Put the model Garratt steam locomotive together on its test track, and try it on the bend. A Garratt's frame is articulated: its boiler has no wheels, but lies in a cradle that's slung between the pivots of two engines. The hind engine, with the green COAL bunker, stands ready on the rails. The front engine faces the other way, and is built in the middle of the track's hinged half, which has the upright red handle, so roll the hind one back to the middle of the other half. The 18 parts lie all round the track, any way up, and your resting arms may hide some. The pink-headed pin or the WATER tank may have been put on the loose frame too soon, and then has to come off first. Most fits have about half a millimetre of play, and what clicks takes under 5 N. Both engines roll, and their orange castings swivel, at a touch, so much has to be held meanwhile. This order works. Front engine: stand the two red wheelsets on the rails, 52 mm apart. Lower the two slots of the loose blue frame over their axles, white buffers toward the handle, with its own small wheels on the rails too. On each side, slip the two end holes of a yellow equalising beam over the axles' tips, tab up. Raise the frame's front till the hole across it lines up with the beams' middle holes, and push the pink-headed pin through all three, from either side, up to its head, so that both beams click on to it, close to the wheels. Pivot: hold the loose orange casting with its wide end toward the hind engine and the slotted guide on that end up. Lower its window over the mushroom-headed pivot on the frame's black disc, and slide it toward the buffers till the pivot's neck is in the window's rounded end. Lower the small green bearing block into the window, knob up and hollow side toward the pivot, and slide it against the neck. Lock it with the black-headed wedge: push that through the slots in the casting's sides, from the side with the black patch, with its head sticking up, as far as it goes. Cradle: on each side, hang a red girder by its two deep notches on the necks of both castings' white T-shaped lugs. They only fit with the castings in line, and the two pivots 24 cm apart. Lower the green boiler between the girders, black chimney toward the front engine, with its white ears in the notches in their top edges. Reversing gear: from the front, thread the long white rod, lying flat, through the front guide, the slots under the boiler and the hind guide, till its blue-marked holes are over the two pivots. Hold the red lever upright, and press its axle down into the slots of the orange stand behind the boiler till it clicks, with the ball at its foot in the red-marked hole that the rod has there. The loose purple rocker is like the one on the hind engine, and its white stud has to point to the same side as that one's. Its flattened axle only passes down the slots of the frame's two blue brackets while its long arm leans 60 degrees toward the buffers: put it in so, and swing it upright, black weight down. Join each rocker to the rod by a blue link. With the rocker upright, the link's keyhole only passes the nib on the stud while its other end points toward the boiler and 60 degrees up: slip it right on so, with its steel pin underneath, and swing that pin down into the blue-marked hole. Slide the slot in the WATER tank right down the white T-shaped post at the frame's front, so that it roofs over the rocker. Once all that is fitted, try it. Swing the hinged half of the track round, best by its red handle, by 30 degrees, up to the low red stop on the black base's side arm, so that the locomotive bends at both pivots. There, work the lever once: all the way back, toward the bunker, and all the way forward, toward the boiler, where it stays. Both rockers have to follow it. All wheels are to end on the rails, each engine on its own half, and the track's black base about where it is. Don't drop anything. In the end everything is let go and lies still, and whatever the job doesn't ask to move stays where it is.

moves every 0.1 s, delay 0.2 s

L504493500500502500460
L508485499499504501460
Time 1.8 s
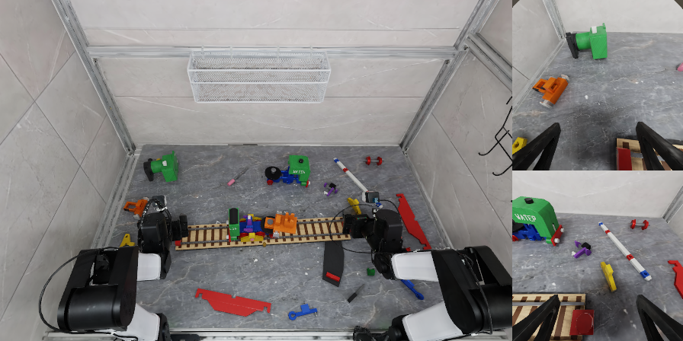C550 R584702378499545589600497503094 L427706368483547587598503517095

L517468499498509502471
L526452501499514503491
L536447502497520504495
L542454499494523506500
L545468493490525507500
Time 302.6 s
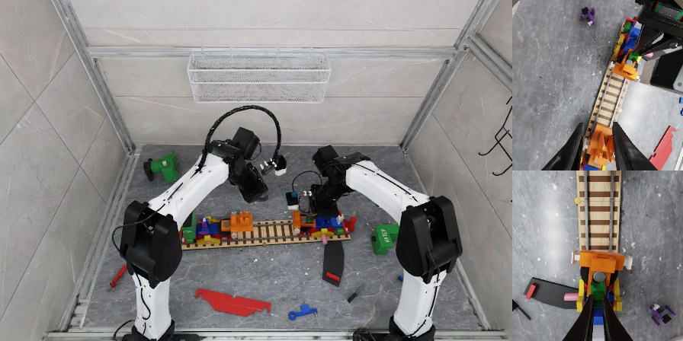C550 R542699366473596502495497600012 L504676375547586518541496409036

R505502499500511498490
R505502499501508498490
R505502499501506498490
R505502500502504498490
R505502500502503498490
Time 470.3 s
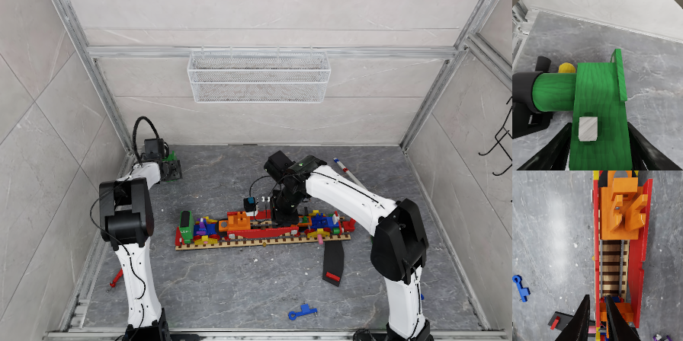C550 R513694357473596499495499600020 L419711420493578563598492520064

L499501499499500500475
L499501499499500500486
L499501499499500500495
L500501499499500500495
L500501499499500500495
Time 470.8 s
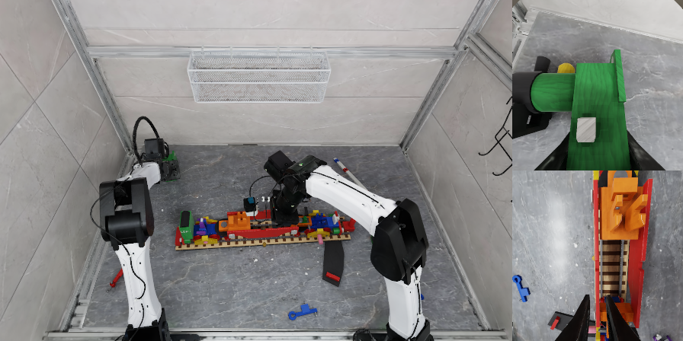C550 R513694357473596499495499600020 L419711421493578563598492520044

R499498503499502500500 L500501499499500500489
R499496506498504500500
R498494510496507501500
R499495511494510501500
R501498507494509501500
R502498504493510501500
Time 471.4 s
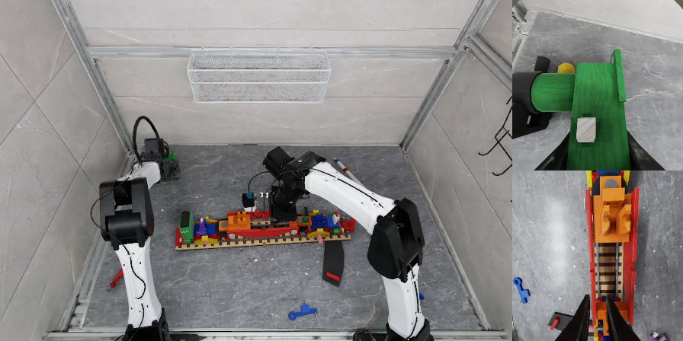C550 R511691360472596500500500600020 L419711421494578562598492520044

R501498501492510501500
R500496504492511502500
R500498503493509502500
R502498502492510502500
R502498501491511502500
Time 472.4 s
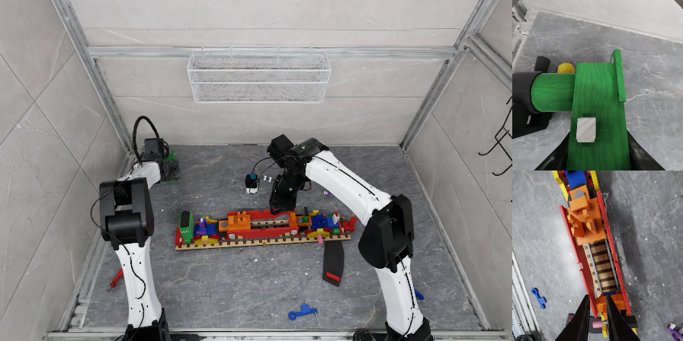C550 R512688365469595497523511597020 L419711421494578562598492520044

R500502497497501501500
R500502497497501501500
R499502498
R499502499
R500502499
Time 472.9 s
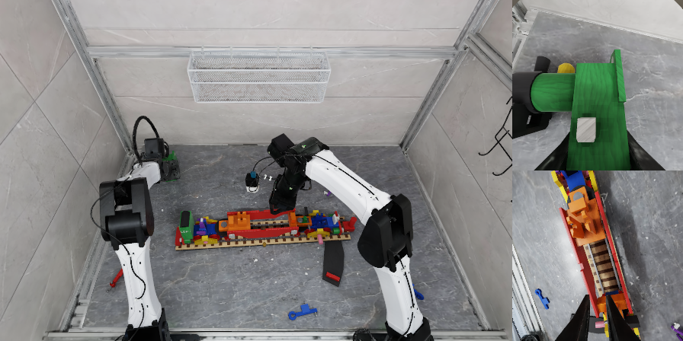C550 R512687365469595495524513596020 L419711421494578562598492520044

R500503499
hold
hold
hold
hold
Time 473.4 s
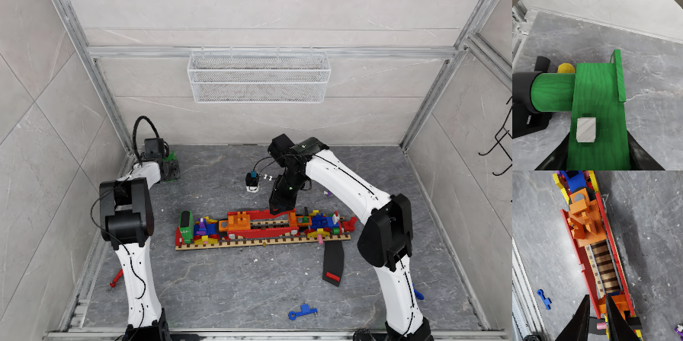C550 R512688364468595494524514596021 L419711421494578562598492520044

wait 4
R501501501499502500540
R502500502498504500540
R503497503496509501540
R503494505494512502528
R504490506492516503518
R503488507491518503505
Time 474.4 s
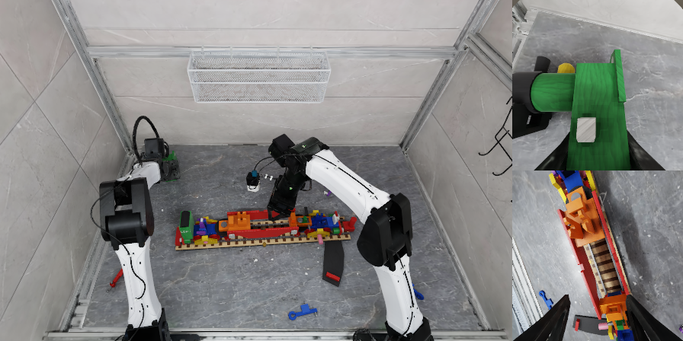C550 R513688365468594493531518594082 L419711421494578562598492520044

R503485506491519504500
R503484505491519504500
R503484504490519504500
R503484504490519504500
R503484504490519504500
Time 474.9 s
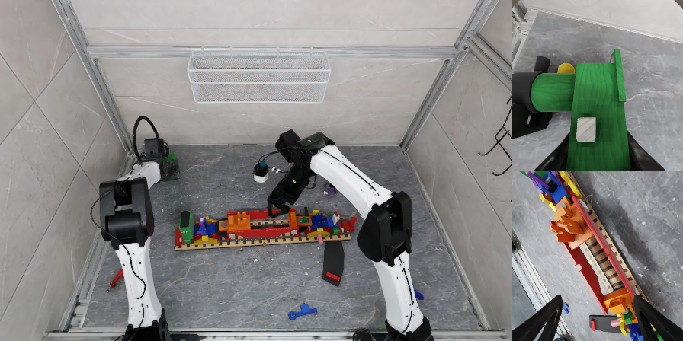C550 R515686368464593489551529581087 L419711421494578562598492520044

R503485502490519504500
R503485503490519504500
R503485503490518504500
R503484503491517504500
R502484503492516504500
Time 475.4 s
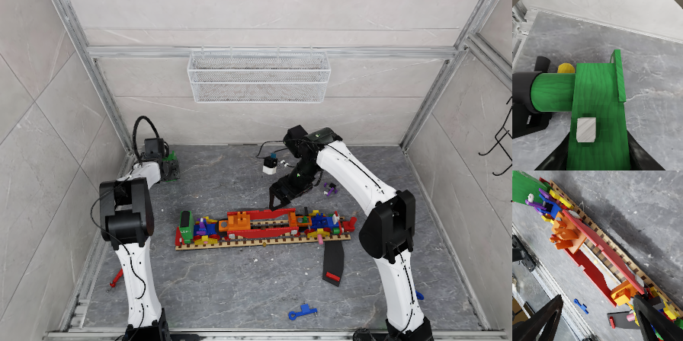C550 R518684369459590486568540562087 L419711421494578562598492520044

R502485502491516504500
R502484501491517504500
R503483501490518504500 L500498499
R504482501490518504500 L500496499
R505481500490518504500 L500490499
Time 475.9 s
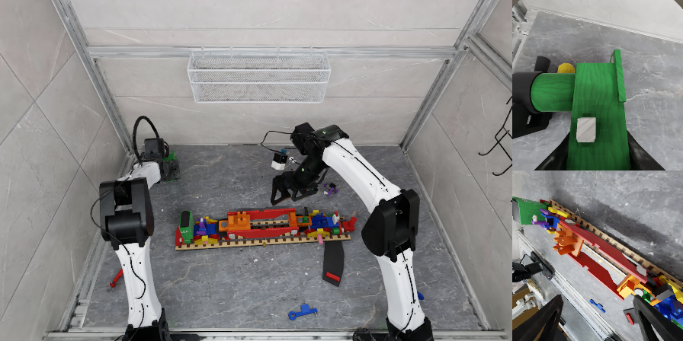C550 R519682371454588484578548540087 L419711421494578562598492520044

R505480499490518504500 L500484499
R506480498490518504500 L505476497501503501490
R506479496490518505500 L510467495503505503490
R507477495490517505500 L519459490506511506490
R506472496492517505500 L528451484508516508490
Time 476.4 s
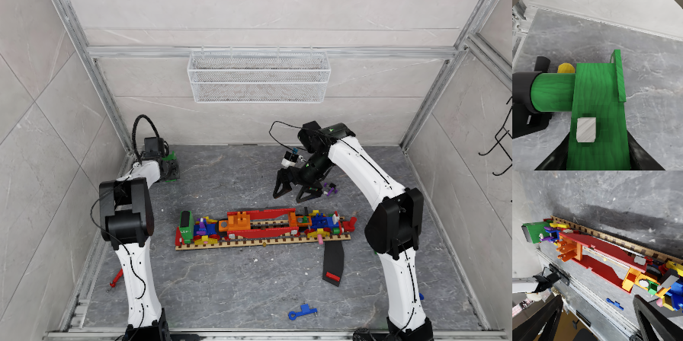C550 R522682371450584481584553512087 L419711420494579560598493520044

R503471498497512505500 L526452490510514507490
R503472496496512505500 L531447495515517508490
R503473496495513505500 L533442499519519509490
R503475497497511505500 L525442505520516507490
R504475498497512505500 L529437507523518507490
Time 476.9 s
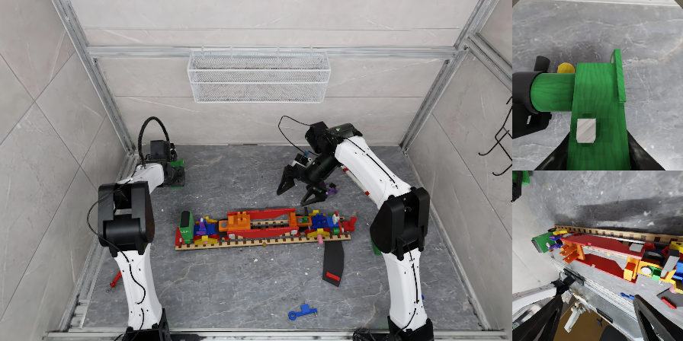C550 R525681371445581479584554489087 L427709409497583556600501503044

R505474498496513505500 L532433509527520508490
R503474498498510505500 L525436510526516506490
R504474498498511505500 L528434513527516505490
R505474497496512505500 L528432517529516505490
R506474496494515506500 L534432510529519506490
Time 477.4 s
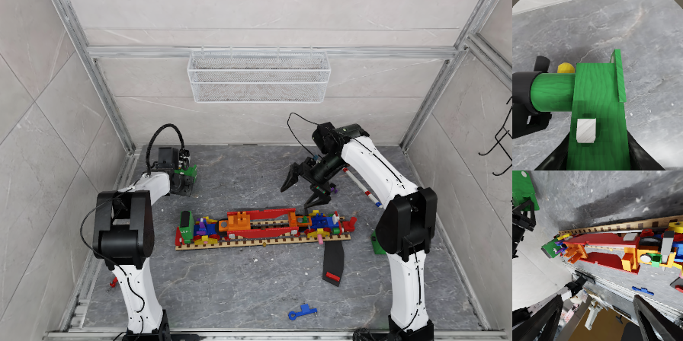C550 R527679371441578479580553471087 L436705402502581558598509483044

R507473497494516506500 L541430505530522507490
R504475497497511505500 L533433511529518505490
R500476499501506504500 L522438518527512501490
R500477498500507505500 L523438517528513502490
R503476497497511505500 L532437508529517504490
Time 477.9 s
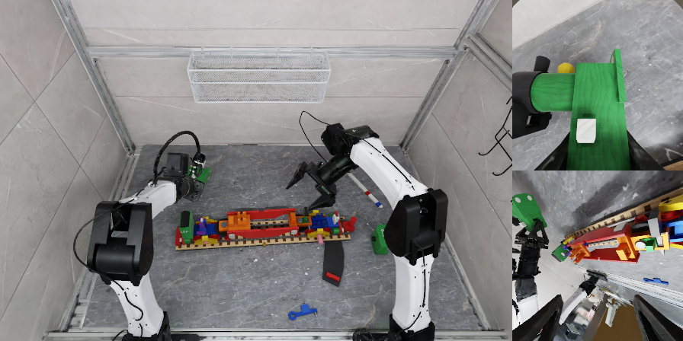C550 R530677369436574479573549452087 L447700397509577563591519464044

R504477497498509505500 L528438508527514502490
R506475497498511505500 L536433507530517503490
R505475497496512505500 L538430508532518503490
R504477496498509505500 L530435509530515501490
R504476497497510505500 L535434506530516502490
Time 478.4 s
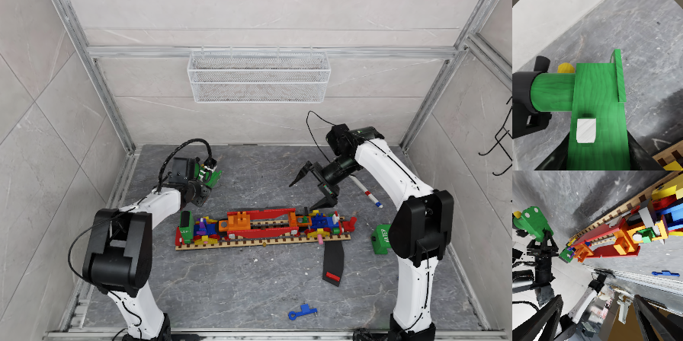C550 R532676368433571480565544438087 L454697393515573567582529450044

R505477496496511505500 L537433505532518502490
R504478496497509505500 L532436507530515500490
R505478496497510505500 L537434504531516501490
R506477495495511506500 L539432503533517501490
R504479495497509505500 L532435505530514499490
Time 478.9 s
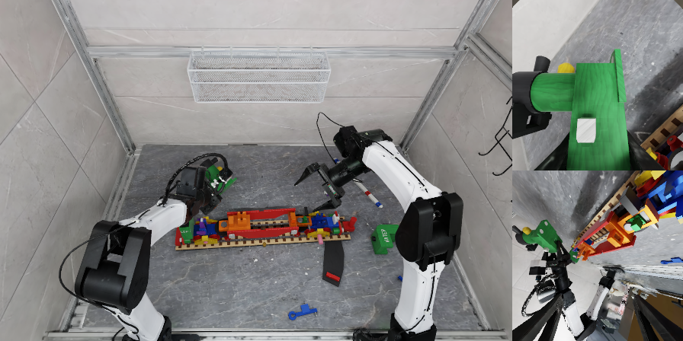C550 R535674368429568482555538425087 L464693388522568570568541439044

R502479497501506504500 L524437510528510496490
R502479497501506504500 L526436510529510496490
R503479495499507504500 L535435502531514497490
R503480495499506504500 L532436502530513496490
R505479495498508505500 L539433499532516496490
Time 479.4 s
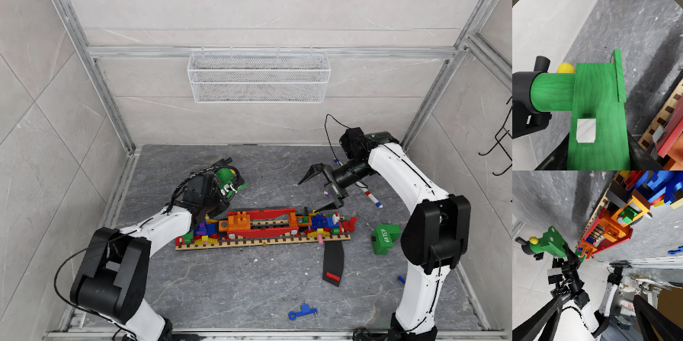C550 R537673366425565483546531416087 L472691384528564571554551433044

R507479494496510505500 L540430499534516497490
R506480494497508505500 L533433502531513495490
R503480496500505504500 L527434506528509492490
R503481495499506505500 L528433504529510492490
R505481493496509505500 L536433497532513494490
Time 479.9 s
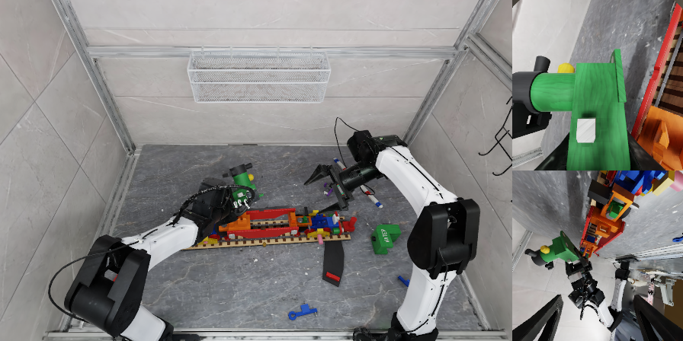C550 R539672365422561485536523409087 L484688378538559572536562430044

R505481493497508504500 L532434498530512493490
R503480496501505504500 L527435502527509490490
R503481495499506505500 L532435499528511490490
R506482492495509505500 L541434492531515491490
R506483493497508505500 L536434493529513490490
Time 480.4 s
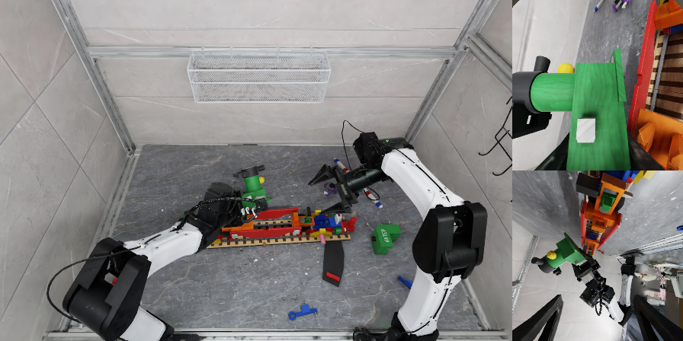C550 R541671364420558487527516405087 L489686376542554573524571434044

R504481495500505504500 L532436494525512488490
R504481494499506505500 L537437489526514488490
R507483492495508505500 L545438483528517490490
R506484492497507504500 L542441484525515489490
R504483494500505504500 L531445488521512488490
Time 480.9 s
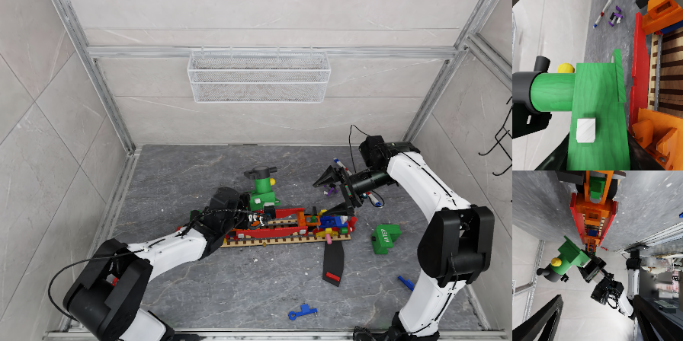C550 R544671362417555489517506402087 L498682373548545575512581443044

R504483491498506505500 L529445490523511489490
R508484489495508506500 L536442487528513489490
R508485490496508505500 L535441489527512488490
R510485488495508505500 L541441486529514488490
R510486485495507505500 L539441488529513487490
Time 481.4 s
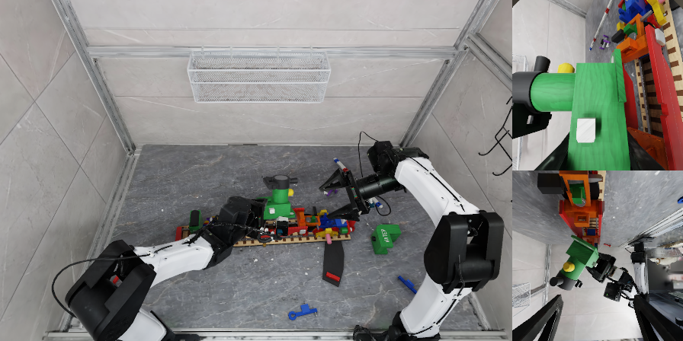C550 R548670359414551492507496400087 L509681365558542569497587450044

R510487485496507505500 L535442489528511486490
R507487486497505504500 L533444488526510486490
R503487488498503504500 L529443491525508484490
R502487490499502503500 L526443493524507483490
R502489491500502503500 L523444494522507483490
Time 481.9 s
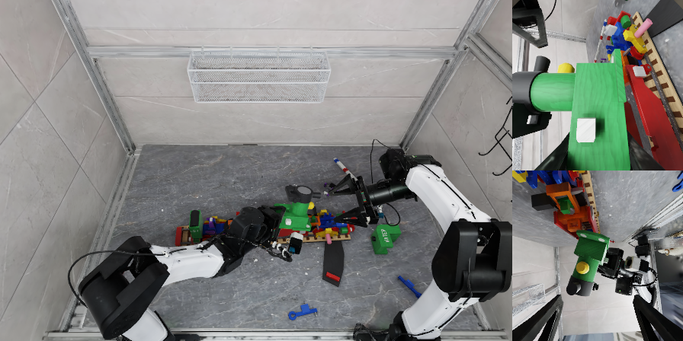C550 R551670356412548496499489401087 L520681359567536565485592464044

R501489491 L519444495520506482490
R500488491 L516443496519505482490
R500487493 L515443496518504481490
R499487494 L515445495517504481490
R499488494 L516447494516504481490
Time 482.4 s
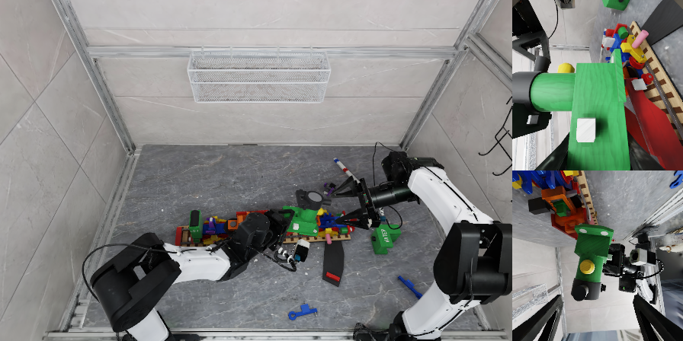C550 R552670355412547496497487401087 L525681358570532564481595474044

R499488494 L515448494516504481490
R499488494 L513447495515504481490
R499489495 L510445497514503481490
R499493497 L508443499513502481490
R500498499 L508443499513502480490
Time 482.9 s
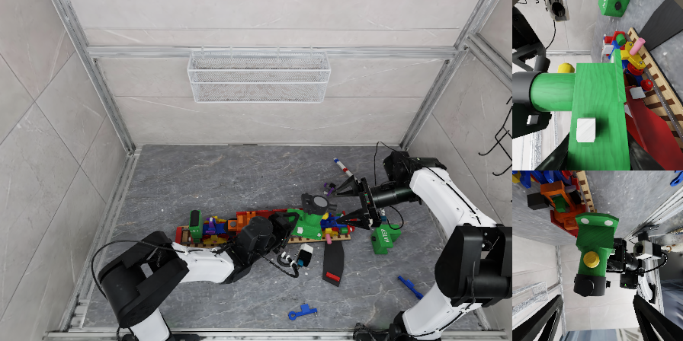C550 R552667354411546497497489401087 L527683356572530563479595478044

L508443499513502480490
L508444499512502480490
L507446499512502481490
L506450499511502482490
L505454499509502484490
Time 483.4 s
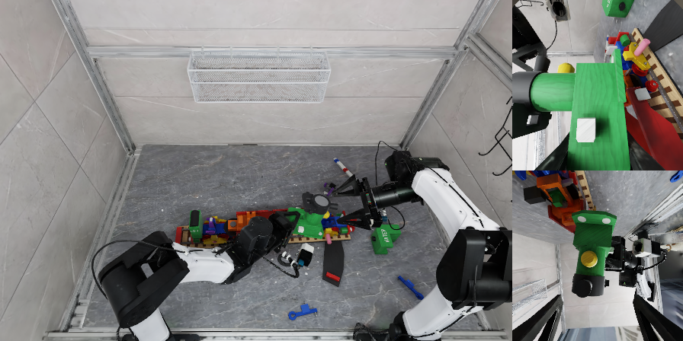C550 R552666354411546498497489401087 L528680356573526563482596481044

L504459499508501486490
L503466500507501488490
L502475501506500491490
L501485502504500494490
L500492502502500497490
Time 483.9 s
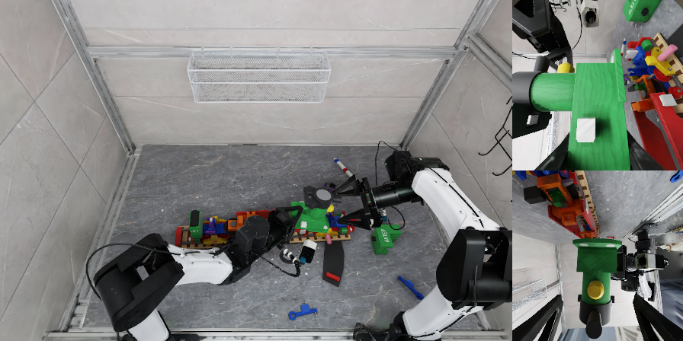C550 R552666354411546498497489401087 L529671355576514563493599487044

L500496501
hold
hold
hold
hold
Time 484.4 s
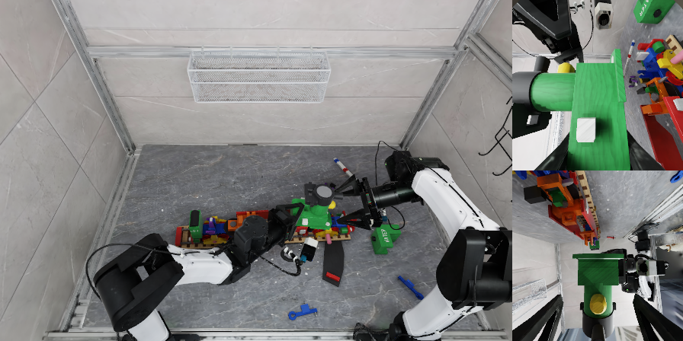C550 R552666354411546498497489401087 L530669355577510563496599489044

hold
R497502502499501501500
R494503503
R487507502
R483510501498501502500
R484508500
R486503501
R488500503503501501500
R487499501503501501500
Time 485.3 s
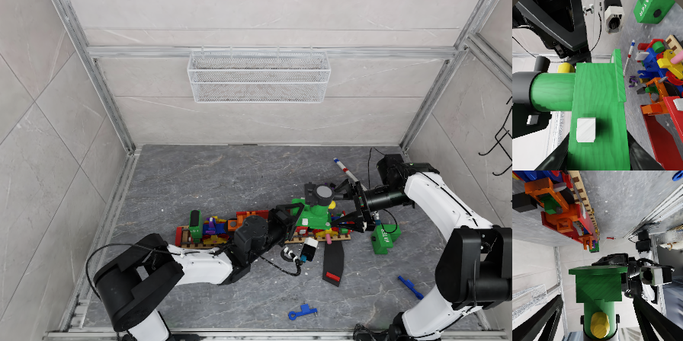C550 R548671354411545496496485401087 L530669355577510563496599489044

R487498500
R488497500503501501500
R489496500503501501500
R491496500503500500500
R493495498
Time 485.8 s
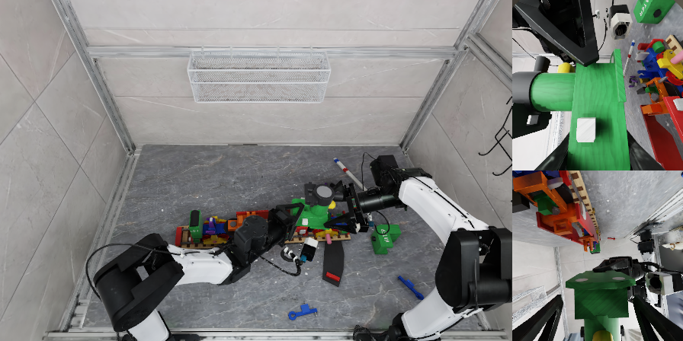C550 R544673354411545497496485401087 L530669355577510563496599489044

R494495497
R496495497
R496495497
R497495498
R497495498
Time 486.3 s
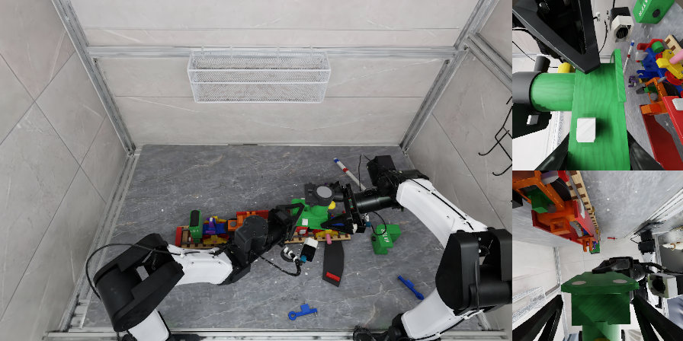C550 R543674354410544497496485401087 L530669355577511563495599489044

R497495497
R498495497
R498496498
R499498500
hold
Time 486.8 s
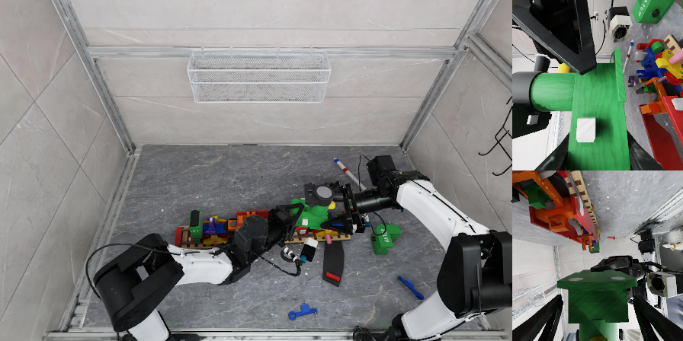C550 R542672353410544498496487401087 L530669355577511563495599489044

R500502501
R501502500
R501502500
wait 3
R501501500499500500467
R501501500499500500467
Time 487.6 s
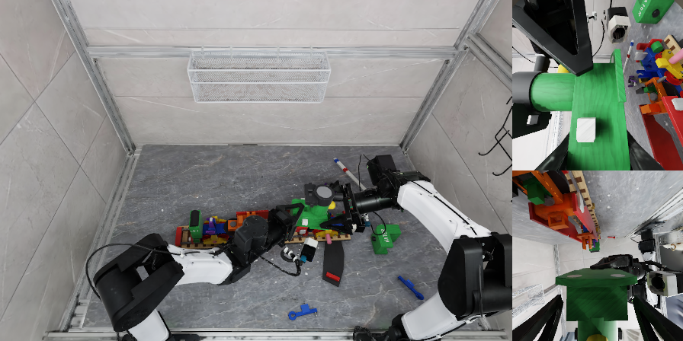C550 R542672353410544498496487401087 L530669355577511563495599489044

R501501500499500500482
R500501500499499500495
R500501500499499500495
R500501500499499500495
R500500500499499500505 L500499501501499499518
L500499501501499499518
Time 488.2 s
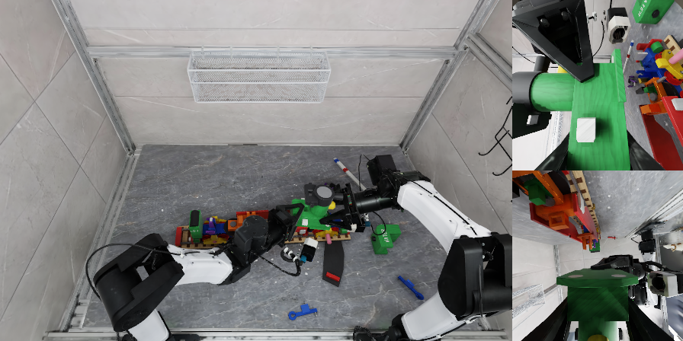C550 R542672354410544498496487401060 L530669355577511563495599489044

L500500501500499500513
R499497500 L499502501
R499496500 L499502501
R499497500 L500503501
R500497501 L500502501
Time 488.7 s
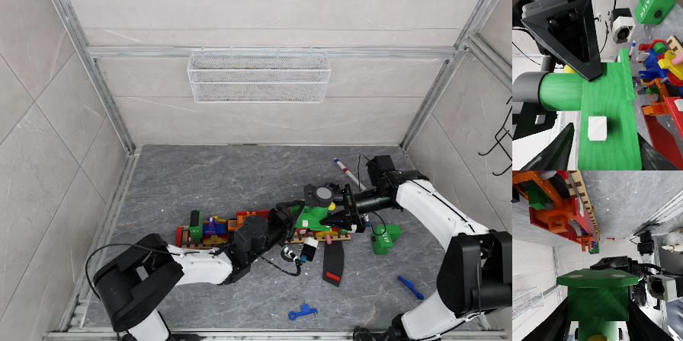C550 R542673353411545497497487401060 L530669355577510563496599490061

R500497501 L499503501
R499497500 L499503501
R499498500 L500504500
L500504500
L500504500
L500504500
L500504500
L500504500
L500503500
L500503500
L500503500
L500503500
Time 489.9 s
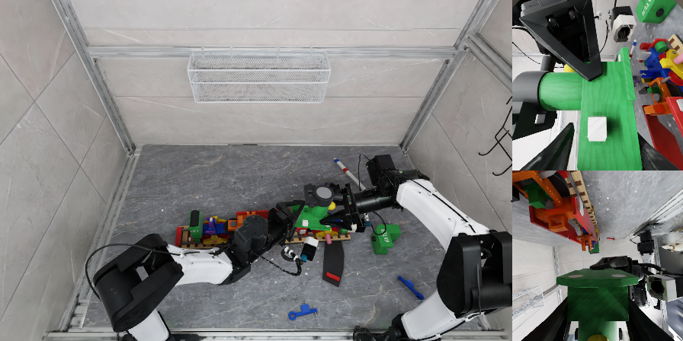C550 R542673353411545497497486401060 L530668356576510564496599490061

L500503500
L500503500
L500503500
L500503500
L500503499
L500503499
L500503499
L500503500
R499499500501500501490 L498503497
L496503495
L490502490
L484501485
L473500480
R501502501 L467499479
R502503500 L462495482
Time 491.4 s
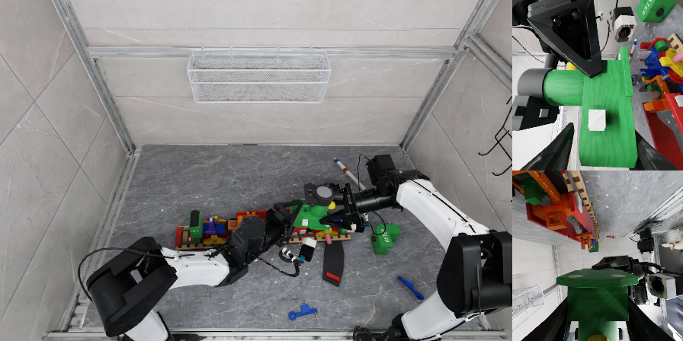C550 R542672353410543496497486401060 L526666353576509564497599490061

R502504500 L460491485
R502505500500501497490 L463492490
R500504499502499497490 L465498490498502504500
R499501499504498498490 L466510489495503507500
R498499500505497498490 L468516490494504509500
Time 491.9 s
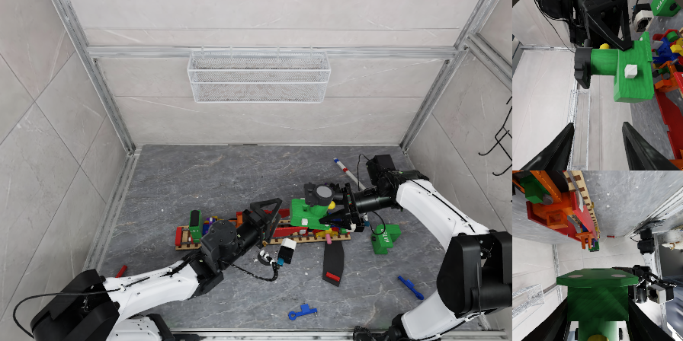C550 R542672354410544497497487401060 L511653348575500567504600495061

R495498500510494498490 L474518490494504509500
R492496501516491497490 L481522490493505509500
R490495503520488496490 L491529491492505510500
R490493506524486495490 L497531493493504509500
R490491508526485495490 L502530495494504508500
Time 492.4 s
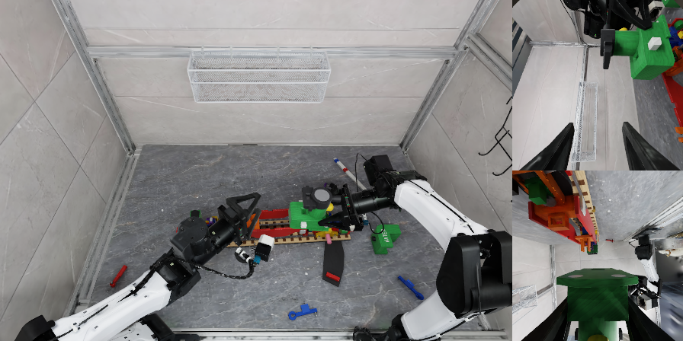C550 R541674353412547495503496400060 L499647347574501567503600495061

R490493508526484495490 L502527496495503507500
R490497507524484495490 L502525497495503506500
R490499507523484495490 L502524497496503505500
R490498507523484495490 L501521498496502505500
R490496507524483495490 L501516499497501504500
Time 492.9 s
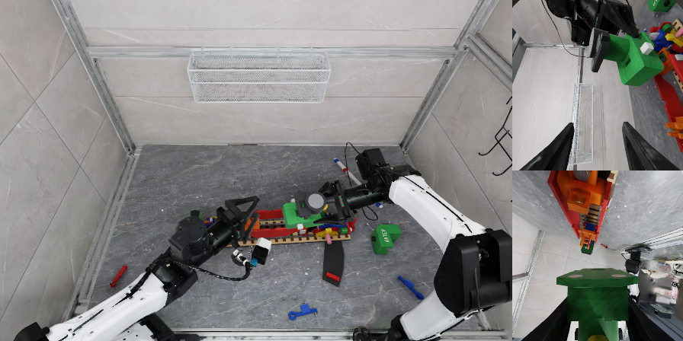C550 R537672355416553494522524406060 L499651346576506565499600492061

R490496507524483495490 L501508500
R491496507524483495490 L500503500
R491497507523483495490
R491497507523482495490
R490497507523482495490
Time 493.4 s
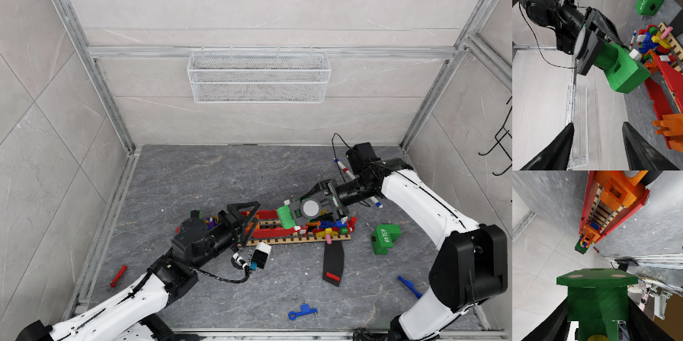C550 R533671356420559493541547422060 L499655345576510564495599490061

R490498507523481496490
R490498506523481496490
R490497507523481496490
R490497507523481496490
R490496507523481496490
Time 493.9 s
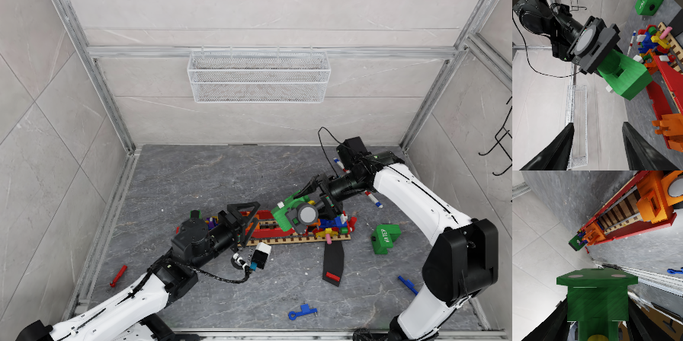C550 R529670358424564492558562447060 L499655345576510564495599489061

R491497507523481496490
R491498507523481496490
R491498507522480495490
R490497507522480495490
R490497507522480496490
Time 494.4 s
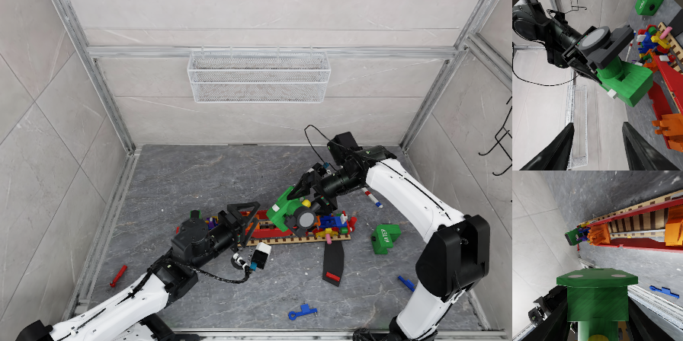C550 R525669359428569492569570479060 L499655345576510564495599489061

R491498506522480496490
R491498506522480496490
R491498508522479496490
R490498508522479496490
R491498508522479496490
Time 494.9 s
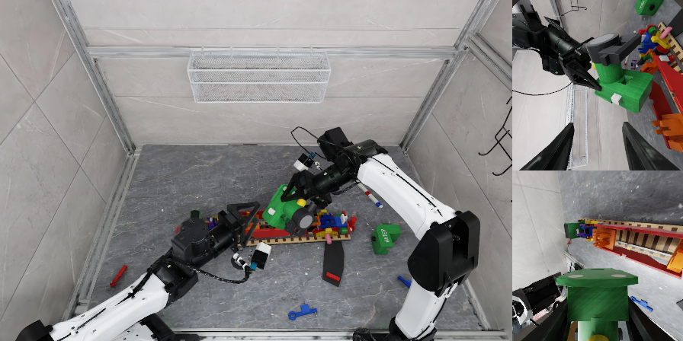C550 R521668360432573493572568513060 L499655345576510564495599489061

R491499507521479496490
R491498506521479496490
R491498507521478495490
R491498506521478495490
R491498507521478495490
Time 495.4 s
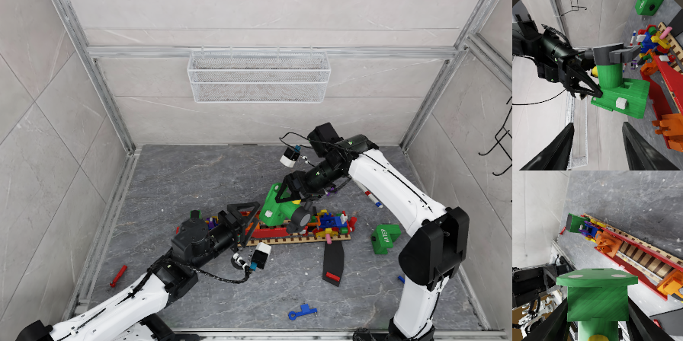C550 R517667361436576494566559546060 L499655345576510564495599489061

R492499506520478495490
R492499506520478495490
R492500507520478495490
R492500506519478495490
R492500506519478495490
